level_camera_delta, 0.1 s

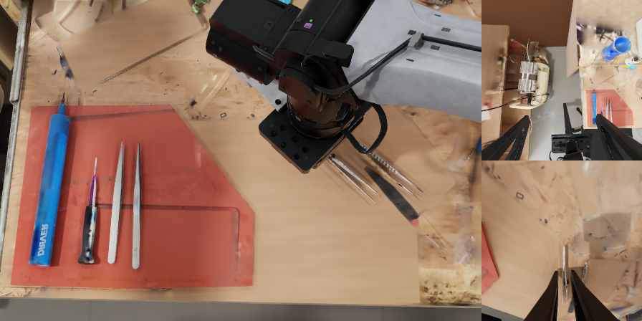R 33 682 238, -1 100 3, 71 -2 70, 20. L -429 395 281, 1 88 48, 100 0 -3, 95. Camera 702, -6 95 30, 100 7 0

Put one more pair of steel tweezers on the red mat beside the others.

R502508499499499500499 L500500500
